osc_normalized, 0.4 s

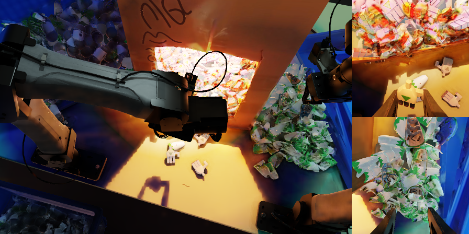R 295 -279 143, 12 7 -99, 37 -93 -3, 45. L 146 47 118, 37 8 -92, -6 -99 -11, 34. Camera -113 -30 717, 41 12 -90, 27 -96 0

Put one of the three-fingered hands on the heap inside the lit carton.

[0.000, 0.000, 0.000, 0.000, 0.000, 0.000, 0.02, 0.269, -0.032, 0.063, 0.057, -0.299, 0.024, 0.37]
